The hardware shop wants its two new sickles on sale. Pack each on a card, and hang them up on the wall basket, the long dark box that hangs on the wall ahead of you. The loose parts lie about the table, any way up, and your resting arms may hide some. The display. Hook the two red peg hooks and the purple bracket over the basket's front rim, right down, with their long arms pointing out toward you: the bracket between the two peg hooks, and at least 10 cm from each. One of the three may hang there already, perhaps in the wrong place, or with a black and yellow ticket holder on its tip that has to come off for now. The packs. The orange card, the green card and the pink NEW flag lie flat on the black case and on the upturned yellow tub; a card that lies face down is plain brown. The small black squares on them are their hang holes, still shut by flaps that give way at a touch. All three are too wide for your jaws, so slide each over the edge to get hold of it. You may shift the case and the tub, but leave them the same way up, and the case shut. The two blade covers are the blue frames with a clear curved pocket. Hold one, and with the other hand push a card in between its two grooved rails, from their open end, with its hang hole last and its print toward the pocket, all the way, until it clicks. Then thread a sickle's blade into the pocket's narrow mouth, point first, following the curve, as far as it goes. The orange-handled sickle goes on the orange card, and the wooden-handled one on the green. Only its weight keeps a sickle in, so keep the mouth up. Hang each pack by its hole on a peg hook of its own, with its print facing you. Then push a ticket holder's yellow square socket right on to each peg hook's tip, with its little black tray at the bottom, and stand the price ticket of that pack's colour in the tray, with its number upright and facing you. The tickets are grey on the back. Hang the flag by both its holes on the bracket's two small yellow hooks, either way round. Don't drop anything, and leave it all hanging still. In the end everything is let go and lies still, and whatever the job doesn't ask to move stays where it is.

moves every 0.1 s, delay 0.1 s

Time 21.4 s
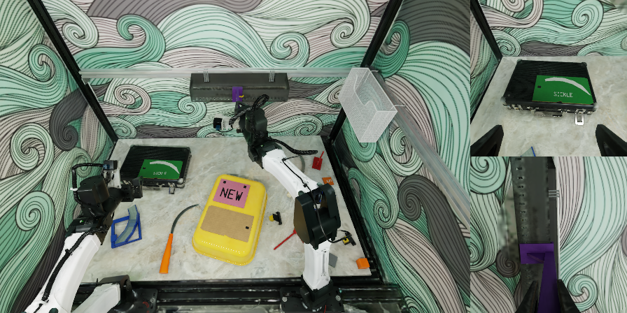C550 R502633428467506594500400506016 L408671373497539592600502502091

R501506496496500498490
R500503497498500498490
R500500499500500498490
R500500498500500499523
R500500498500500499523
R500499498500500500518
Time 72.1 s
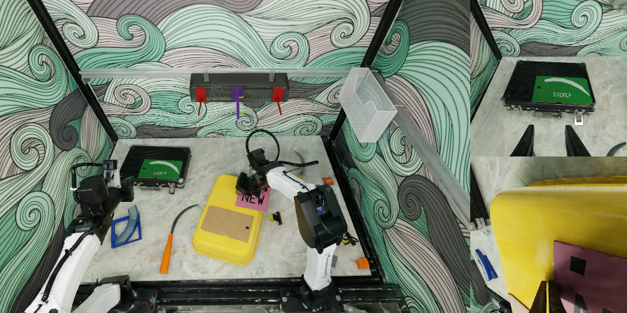C550 R504709377445580523579559482000 L408671373497539592600501502029

R482485505
R483473505501499503500
R484463507502499504500
R484465510504499505500
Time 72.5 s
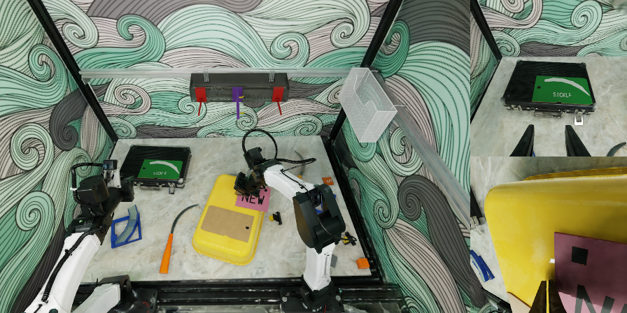C550 R503706376449584520581555479000 L408671373497539592600501502029

R485472510505500506500
R485481508504499506500
R485482509505499506500
R484481510506499507500
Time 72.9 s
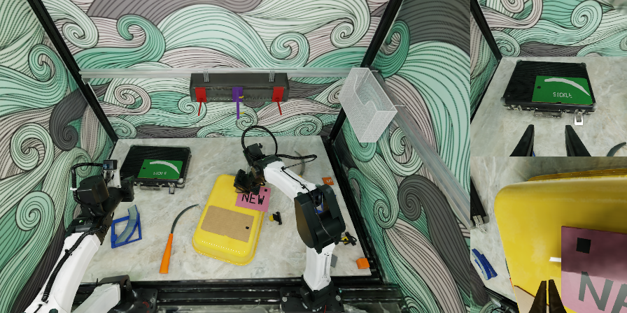C550 R504704375450584519582553478000 L408671373497539592600501502029

R484480512507499507500
R484481512506499507500
R487484510506499506500
R492489506504499505500
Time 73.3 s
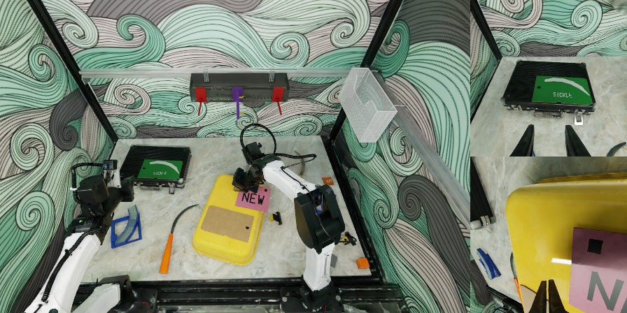C550 R500701378447582522580557481000 L408671373497539592600501502029

R496496501501500503500
R499498499
hold
R501500498
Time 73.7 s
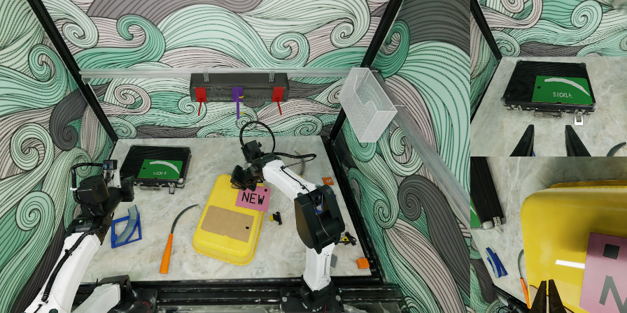C550 R499700379444580523578560482000 L408671373497539592600501502029

R501500498
R502500498
R502500499
R502500498
R501501499
R501502499
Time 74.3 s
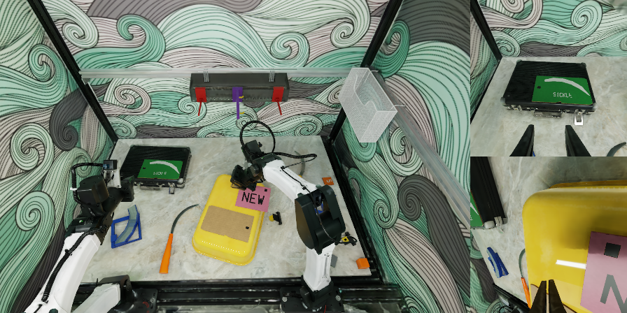C550 R499699379444579524578560482000 L408671373497539592600501502029

R501502499
R501502499
R501502499
R501502499
R501502499
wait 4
R516491498499501505514
R531481495498503510508
R551480486498505520513
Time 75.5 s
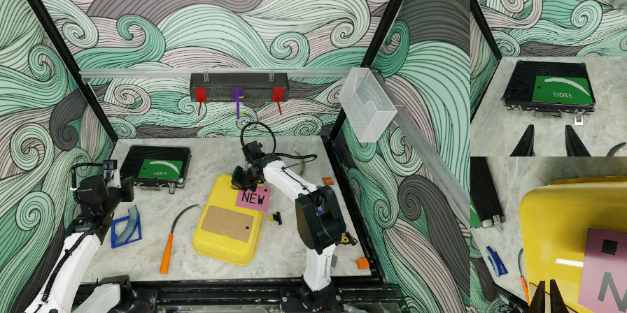C550 R503699377443579522576561479010 L408671373497539592600501502029

R562481480499506527507
R561490470503505532513
R553494468509504535507
R549502471517502534508
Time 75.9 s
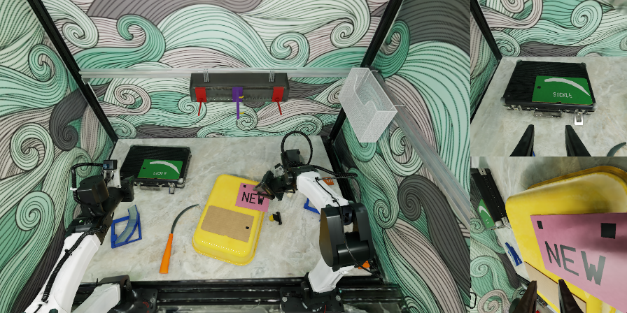C550 R527699367428563529554577465022 L408671373497539592600501502029

R549506478523502531505
R543508483529503526500
R537509482534504523500
R508507495528500515500
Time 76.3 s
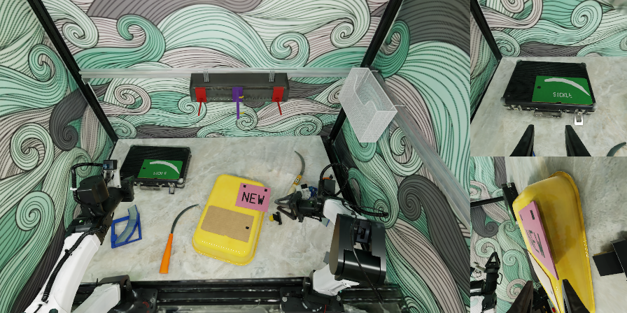C550 R544708357419536546526593472027 L408671373497539592600501502029

R485505510522496509500
R480496518517495504500
R489492516512497503500
R499490513509499502500
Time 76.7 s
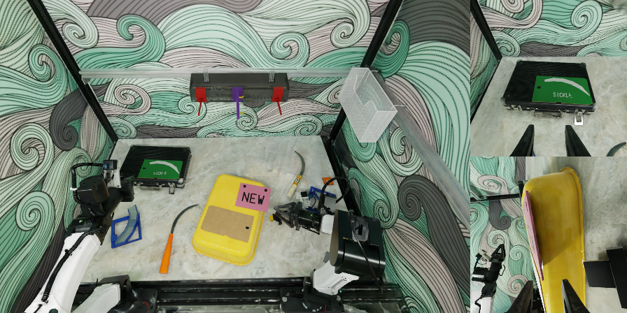C550 R540711358416524549521597487027 L408671373497539592600501502029

R501494508505499502500
R500497504503499502500
R500498503502499502500
R500499502
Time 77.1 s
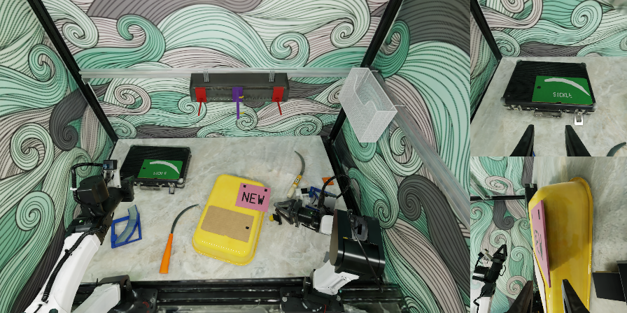C550 R540709360416522550520598491027 L408671373497539592600501502029

hold
hold
hold
hold
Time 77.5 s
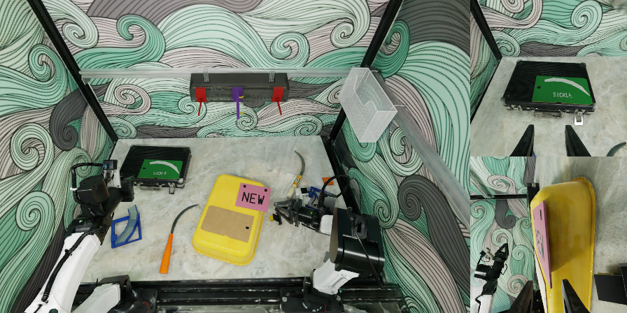C550 R540709360416520550519598492027 L408671373497539592600501502029

hold
R493504505
R487507508
R487508508
R487507508
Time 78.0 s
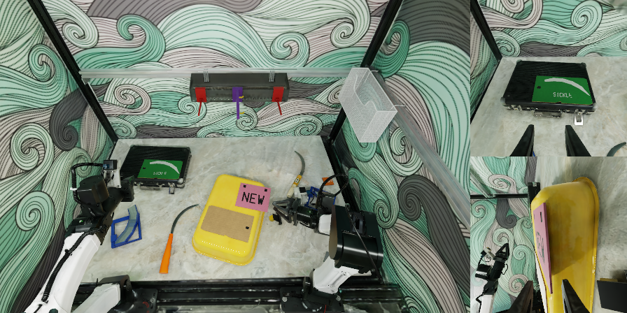C550 R537711361414519548517598492027 L408671373497539592600501502029

R491505510500503498500
R491505510500503498500
R492506508500503498500
R493506507500503498500
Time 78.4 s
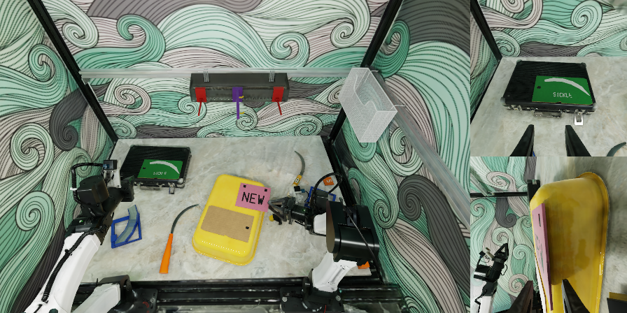C550 R534711363414519548517598492027 L408671373497539592600501502029

R493505506500503498500
R493505506500503498500
R493506505500503498500
R496506504499503498500
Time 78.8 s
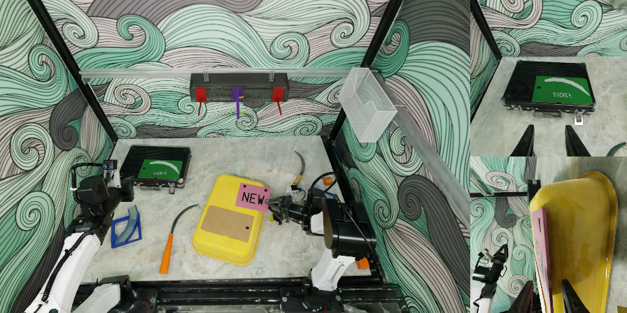C550 R532712365414519548517598493027 L408671373497539592600501502029

R498505503499503498500
R500504502500503498500
R500504502500503498500
R500504501500503498500
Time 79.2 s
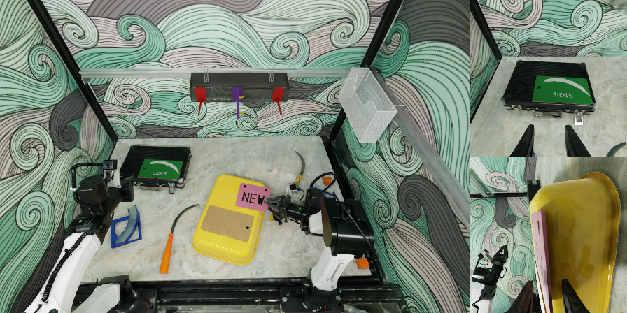C550 R531712365414518548517598493027 L408671373497539592600501502029

R500505501499503498500
R500504500499502498500
R500503501
hold
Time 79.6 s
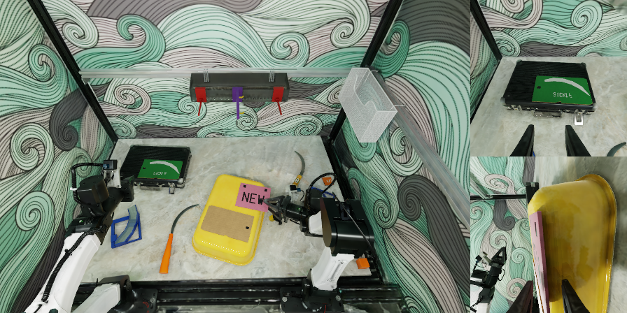C550 R531713366416520550518598492027 L408671373497539592600501502029

hold
hold
hold
hold
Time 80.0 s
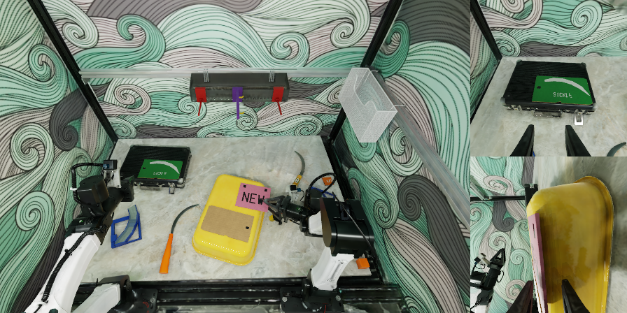C550 R531713366416521550519598491027 L408671373497539592600501502029

R500500499500500500473 L524488509501507493500
R500500499500500500473 L547476517501513487500
R500500499500500500490 L566466523502518482500
R501509497495502499494 L572463523501520479500
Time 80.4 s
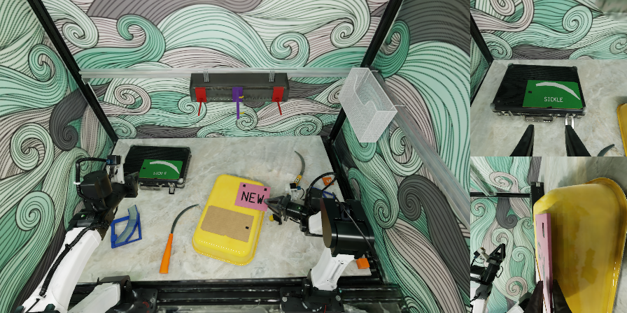C550 R530711366415517549518598496006 L418664378509537592600494492029

R501509497495502499494 L571466522500520478500
R501509498496501499494 L571467522499521477500
R502493498498502503494 L572466521500521477500
R502478498500502506494 L573462521501522476500
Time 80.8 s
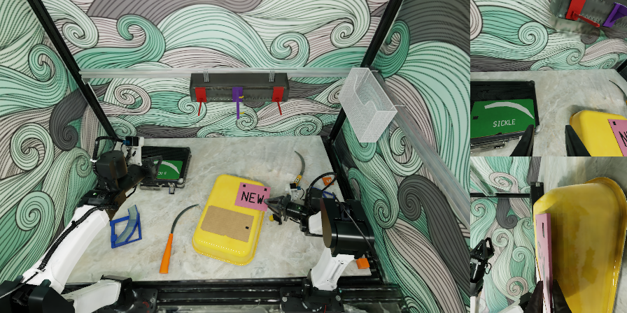C550 R530711366415517549517598496006 L440653386535533588593474473029

R501464498504503506494 L574459521502522476500
R500454499509503504495 L574456521503522476500
R499457500517506496500 L574455520503522476500
R499458503524509489500 L573455519503523476500
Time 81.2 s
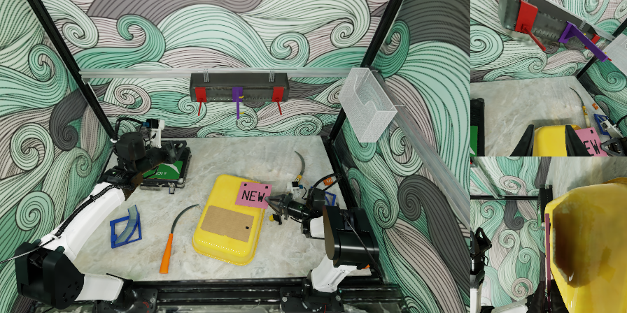C550 R530703365416513553515599499003 L460643392556524579579458456029

R500460502530511483500 L573454519503523476500
R503463502532513479498 L572454518503523476500
R508467501532514477498 L572455517502524477500
R510469500531515475498 L571455515502524477500
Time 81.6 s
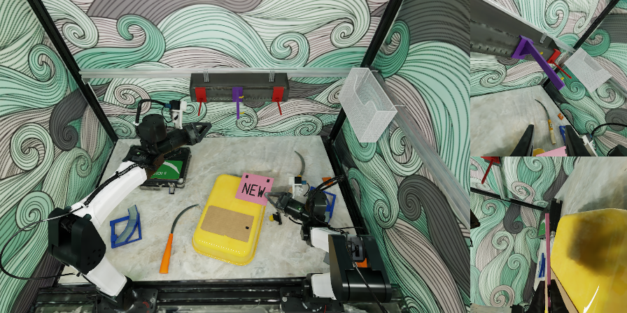C550 R530691364425510565533591525003 L485628402577505564554442439029

R512469502531515474498 L548468507502518484500
R513469503530516474498 L526482499501511490500
R513466510530516473498 L508493494500506495500
R512464516530516473498 L503494495501503497500
